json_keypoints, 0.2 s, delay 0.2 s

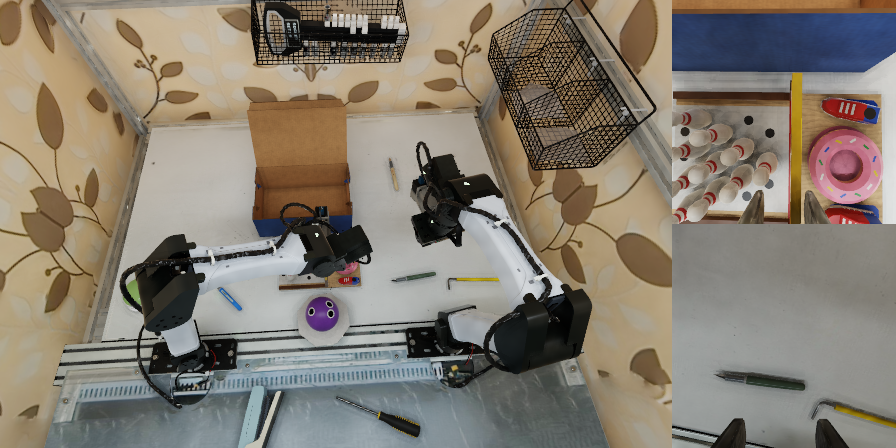R 219 -263 144, 16 5 -99, 26 -96 0, 40. L 209 -12 93, 49 2 -87, 0 -100 -3, 24. Camera -141 -33 889, 48 -2 -88, -6 -100 -1
{"right": {"points": [199.6, -268.6, 262.6, 211.3, -234.0, 144.3, 227.2, -292.2, 144.3]}, "left": {"points": [150.7, -14.4, 198.2, 209.1, -33.8, 92.8, 209.2, 10.6, 94.1]}}

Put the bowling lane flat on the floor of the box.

{"right": {"points": [199.6, -268.6, 262.6, 211.2, -234.0, 144.3, 227.2, -292.2, 144.3]}, "left": {"points": [151.7, -17.0, 185.5, 210.8, -39.5, 81.1, 211.3, 4.6, 81.2]}}
